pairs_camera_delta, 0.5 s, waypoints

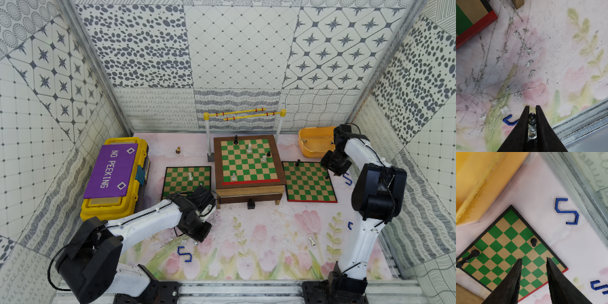R 448 82 972, 14 49 86, 74 52 -42, 35. L -99 301 814, 16 61 77, 85 31 -43, 9. Camera 879, 1 -63 -78

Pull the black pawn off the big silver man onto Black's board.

R: grip=+1 | L: position x=+16 y=-6 z=+42 rotation rx=+9.4 ry=+4.6 rz=+10.7 grip=-9
